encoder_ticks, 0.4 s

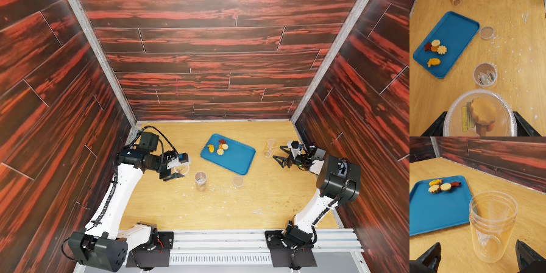R joints -30 110 52 11 -72 -44, 408 -354 98, 65 72 -24, 74 -68 -2, 83. L joints -10 69 72 -68 37 70, 234 163 251, 22 -65 -73, -97 -10 -21, 66. Camera -112 56 881, 64 1 -77, -1 -100 -1
1712,3302,2643,2174,1233,1548,83,1931,2836,2870,1271,2469,2844,66

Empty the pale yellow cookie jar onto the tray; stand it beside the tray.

1848,3127,2737,1628,1214,1184,85,1728,3132,3186,1129,2586,3083,26
